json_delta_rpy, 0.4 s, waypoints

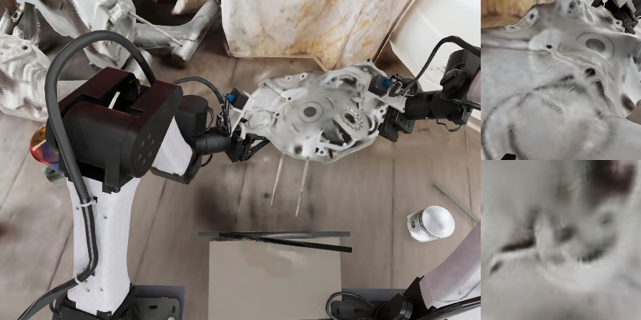R 445 -286 64, 39 51 -77, 91 -34 24, 92. L 386 -12 55, 36 -86 -36, -80 -48 36, 58. Camera 62 27 684, 37 0 -93, 1 -100 0

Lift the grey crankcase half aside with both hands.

{"right": {"position": {"x": -2.2, "y": 23.2, "z": 32.7}, "rotation": {"roll": 4.2, "pitch": -3.2, "yaw": 2.6}}, "left": {"position": {"x": 4.1, "y": -16.5, "z": 29.9}, "rotation": {"roll": -3.4, "pitch": -4.0, "yaw": -4.8}, "grip": 0.62}}
